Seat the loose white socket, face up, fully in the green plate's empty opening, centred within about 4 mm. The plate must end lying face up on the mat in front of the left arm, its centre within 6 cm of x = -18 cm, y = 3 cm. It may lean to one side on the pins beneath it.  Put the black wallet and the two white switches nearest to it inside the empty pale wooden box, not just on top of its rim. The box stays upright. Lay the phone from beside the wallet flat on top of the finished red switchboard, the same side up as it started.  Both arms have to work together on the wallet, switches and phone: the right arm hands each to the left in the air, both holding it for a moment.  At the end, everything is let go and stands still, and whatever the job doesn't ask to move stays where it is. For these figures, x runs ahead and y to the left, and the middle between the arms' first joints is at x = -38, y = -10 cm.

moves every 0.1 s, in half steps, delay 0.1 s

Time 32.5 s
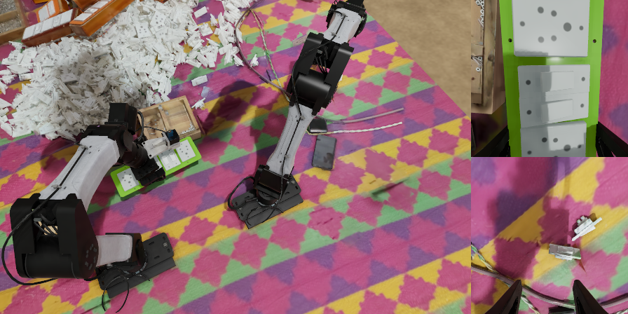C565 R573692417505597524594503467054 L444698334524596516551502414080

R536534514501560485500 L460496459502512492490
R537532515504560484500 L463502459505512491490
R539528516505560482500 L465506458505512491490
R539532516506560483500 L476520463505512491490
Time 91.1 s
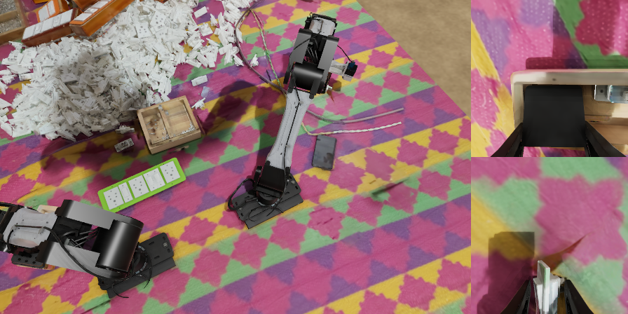C565 R580714415540590481457499410033 L375705277465593491510513599062

R498498499499500502486
R498498499499500502486
R498498499500500500486
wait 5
L500494500499500497500
L500488500500498496500
L500482500500498491500
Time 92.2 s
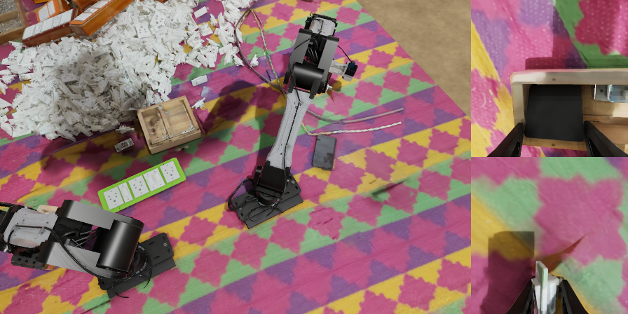C565 R580714415539590481457499409030 L376705277465593491511513599063

L496476500500498491500
L495476502498498490500
L500484496499498488500
L504486488498498486500
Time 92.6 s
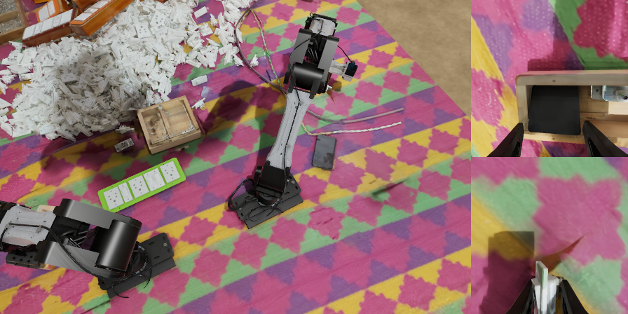C565 R580714415539590480457499409030 L375702278467594491511513599063

L503486486498498486500
L501486485497498487500
L500486487497498487500
L502490487498498490500
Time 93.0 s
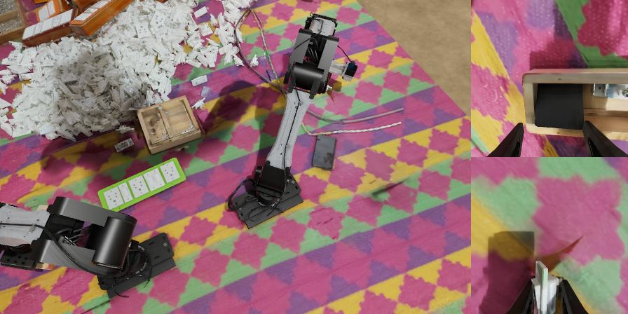C565 R580714415539590480457499409030 L374700276471595490510513599063

L500494487500498491500
L499496484500498491500
L498496481500500491500
L497496480499500493500
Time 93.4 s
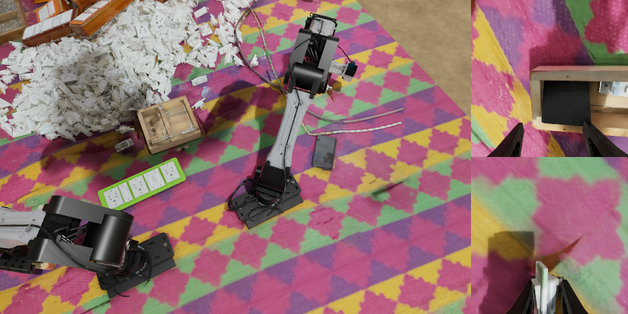C565 R580714415539590480457499409030 L375700274475596490510513599063

L496496482499500493500
L496496482499500493500
L496496487
L497500489
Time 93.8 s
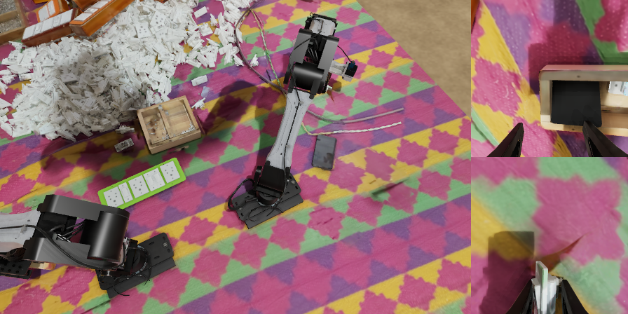C565 R580714415539590480457499409030 L374700271477597489510513599063

L496506491
L496512491
L494514490
L495518493
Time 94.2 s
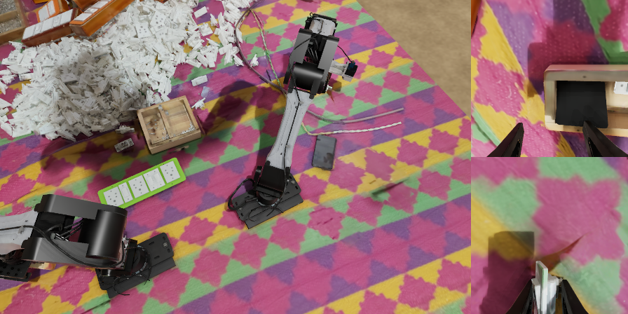C565 R580714415539590480457499409030 L374700270477597489510513599063

L498524495
L499526497
L498526499
L496518498
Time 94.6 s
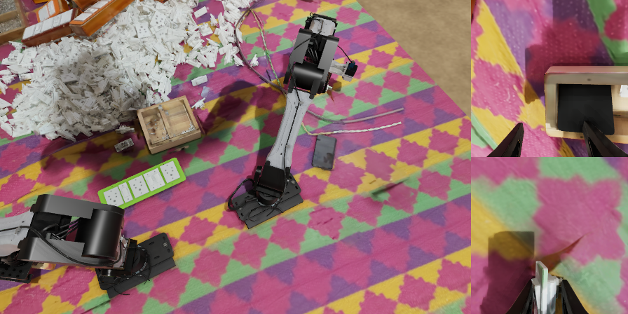C565 R580714415539590481457499409030 L374703269478597489511513599063

L496518498
L496520498
L496524498
L498526499
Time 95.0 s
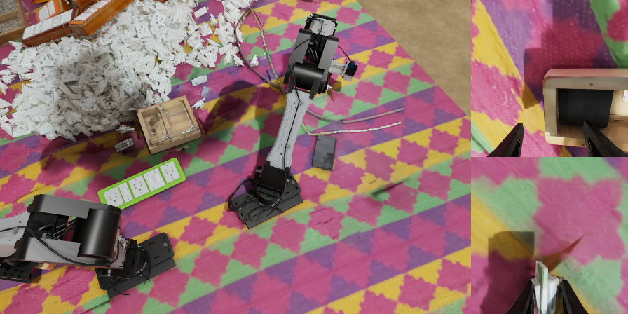C565 R580714415539590481457499409030 L374704269477597489510513599063

L496518498
L496512498
L498508499
L501508498
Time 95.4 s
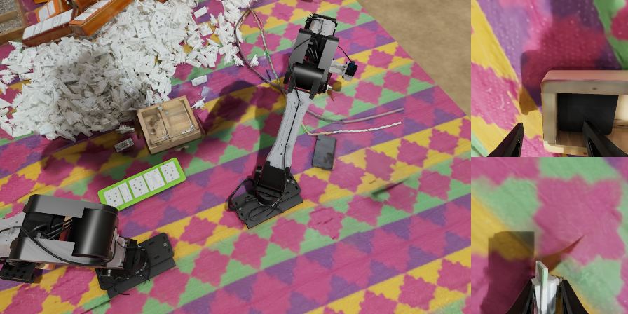C565 R580714415539590481457499409030 L373706269477597489510513599063

L501508498
L501506498
L501504498
hold
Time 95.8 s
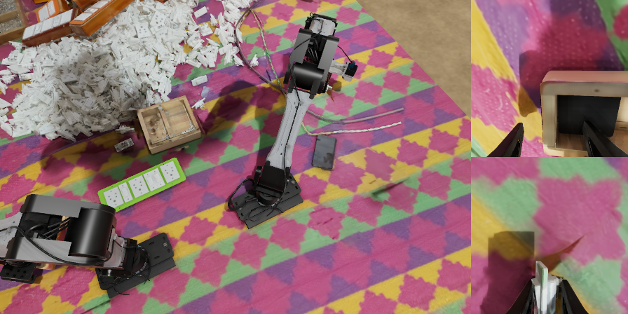C565 R580714415539590481457499409030 L373707269478597490510513599063

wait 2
R500474500 L500480500
R500450500 L500458500
R492408498504498502490 L500430500
R483374494507494504490 L497404501
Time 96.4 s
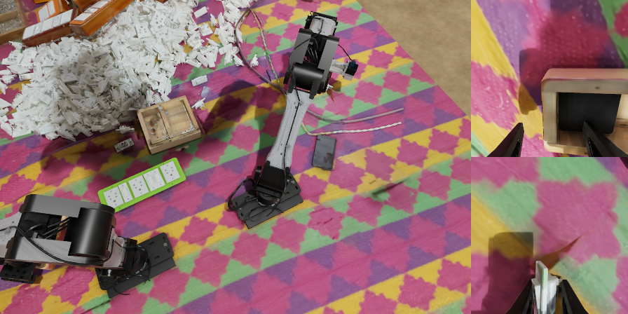C565 R580713415539590480457499409030 L374707269480597490510513599063

R458388481514486507490 L504398502
R436418467519480512490 L514404503501500498500
R431462467515478514490 L523428503501500494500
R424488481520472517490 L542442524512502490500
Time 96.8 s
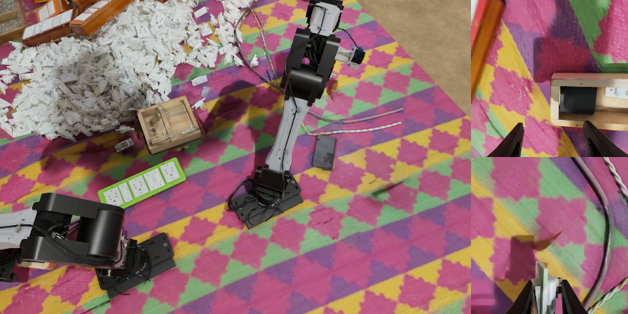C565 R575693410539592491462507408030 L371691269475596490510513599063

R423500492527470518490 L555448542521502490500
R437504497521474515490 L552456542520502492500
R435490505528472515490 L555460551524500492500
R431488507533468515490 L559466561528500490500
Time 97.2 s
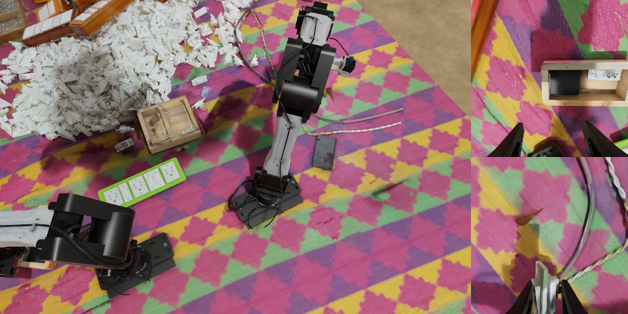C565 R565690404532595503472513405030 L376685273479598497511505599063

R440498503525472513490 L550472552525498490500
R434490502528470516490 L552470556526498489500
R429488507532466516490 L557468560530498486500
R438498502524472515490 L548474551524498488500
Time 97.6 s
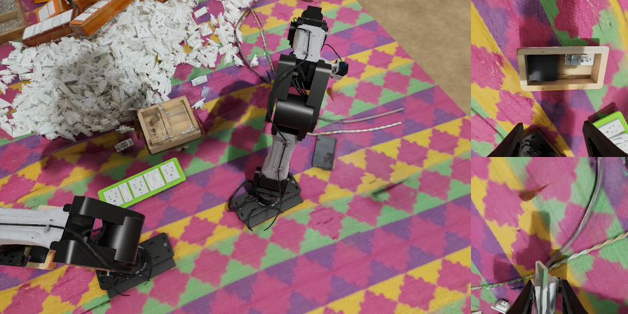C565 R555688400525595519483523404030 L383682280484598509511493599063

R432490501526468515490 L552472556525498486500
R428488504529466517490 L558470563527496482500
R438496502522470514490 L548472551522498487500
R432488501524468515490 L553470554523496482500
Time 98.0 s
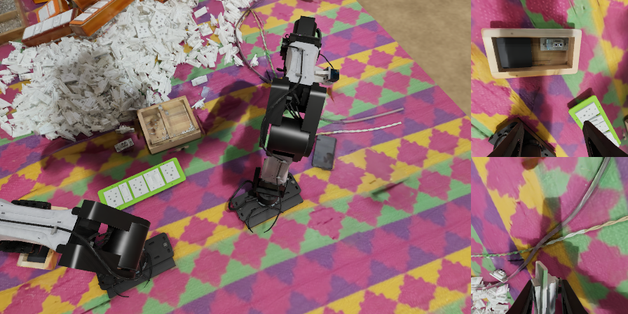C565 R546687395516593532494533406030 L389680289491598520510481598063

R425484502528464516490 L558470559524496479500
R438494502522470514490 L549474550520498483500
R433488499526466515490 L554472552520496479500
R428484501528462516490 L559470557521494477500
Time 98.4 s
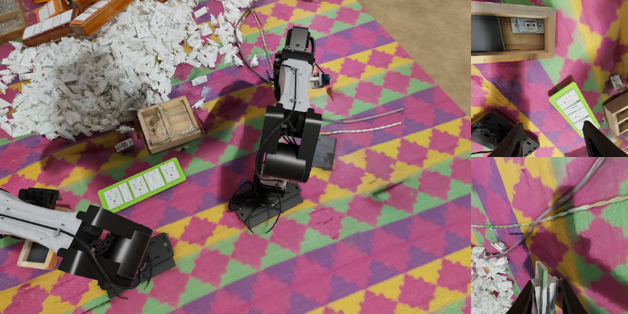C565 R537685392506591542503542409030 L395678295498596528509472596063

R411484490531456518490 L567466566522496471500
R405476488533454519490 L572464570522496466500
R404474489535452520490 L573462569521494464500
R404474489535452520490 L573464569518494460500
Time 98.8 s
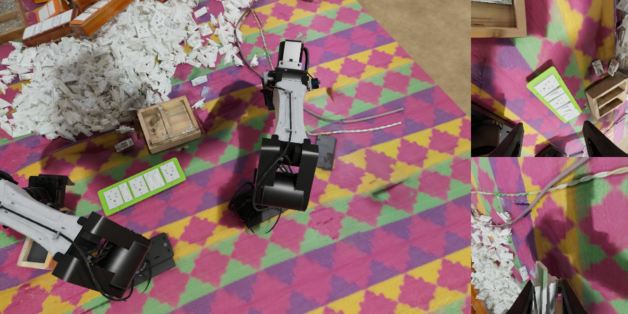C565 R526682387490583554516555418030 L403675305511592537505462592063

R404476487534450522490 L572468566515492458500
R404474487534450522490 L570468565511494456500
R404470487534450522490 L570466565509494455500
R402468486535450520490 L567464566508494454500
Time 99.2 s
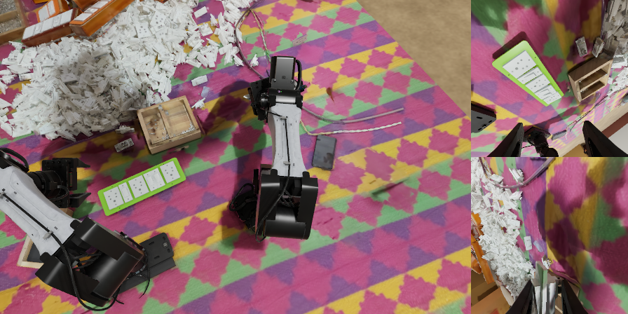C565 R513680381471573561526568431030 L413672316527586543498456590063

R403466484536450521490 L567464563505494455500
R404466482536450521490 L565464562504494457500
R406464481536450521490 L562464563502494456500
R406462481536450521490 L562464563499496457500
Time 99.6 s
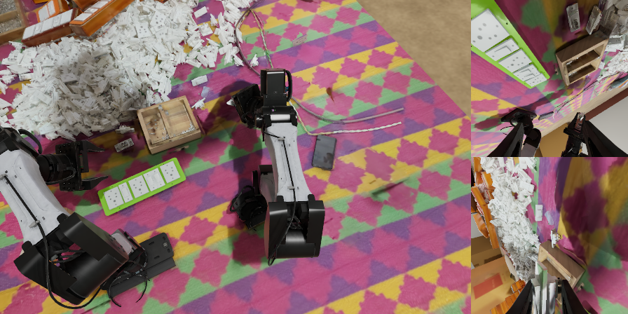C565 R500678376451561562533579448030 L422669325544579543489457590063

R407458480538450522490 L559464564498496456500
R405456479538450522490 L560464562498498456500
R406454477538452522490 L559464560495498457500
R409452476538452522490 L559462560493500456500
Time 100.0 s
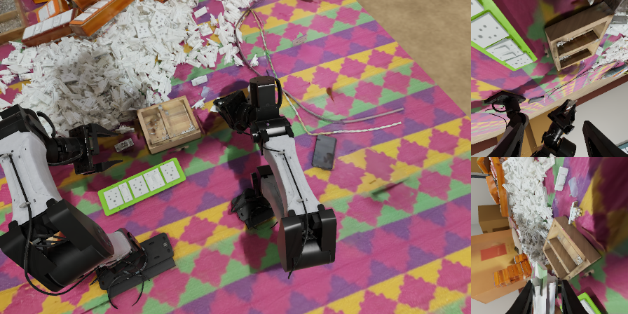C565 R487676370433548556536588469030 L430667334558570541482462591063

R411450477539454524490 L560462558491500457500
R412448475541454525490 L559462557488502458500
R434454484532466521490 L544468536491500469500
R439454487530468520490 L542468533490500470500
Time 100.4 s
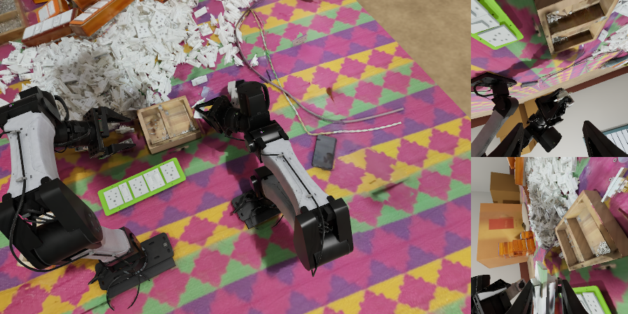C565 R475673365418535546534593489030 L437664344570561537478469593063

R443454489528472519490 L540470527490500472500
R439460482528470519490 L540470532490502472500
R455466486521476515490 L534476522491502478500
R464464491521480515490 L529476517493500478500
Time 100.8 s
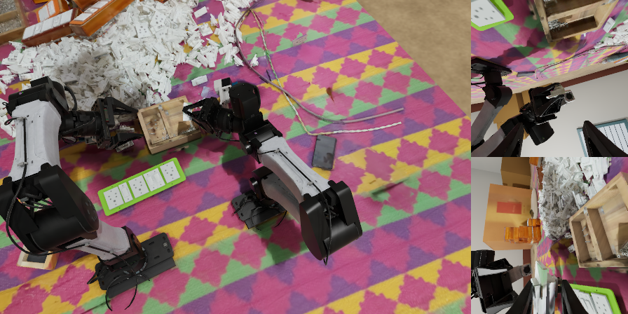C565 R468671362411527538530596501030 L441662349576555534476476594063

R467464490521480515490 L527476514492502480500
R464470486520480514490 L526476515492502480500
R467474485516480513490 L525480513493502483500
R471472487516482513490 L525480508490502484500
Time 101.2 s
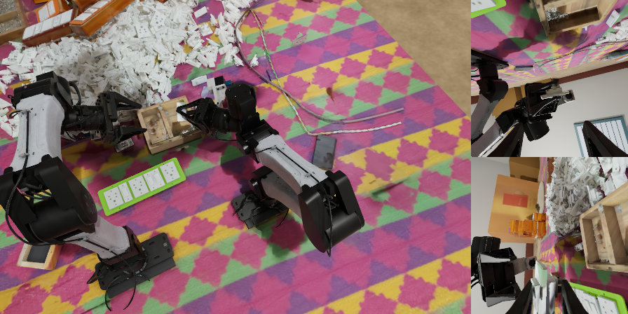C565 R464670361408522533526596508030 L443661352579552533475479594063

R472472488517482511490 L525478508492502485500
R471474487517482511490 L524480510492502485500
R472476488515484510490 L524482506492502485500
R479478489515486510490 L521482504494502486500
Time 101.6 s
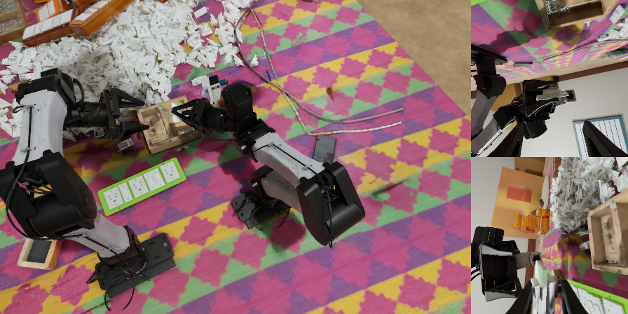C565 R462668360406519529523597512030 L445661353581549531475482595063

R486480493513490509490 L517482502495502488500
R489480495512492508490 L513482500496502491500
R489482495510492507490 L514484498496502491500
R489482495510492507490 L515484497494502490500
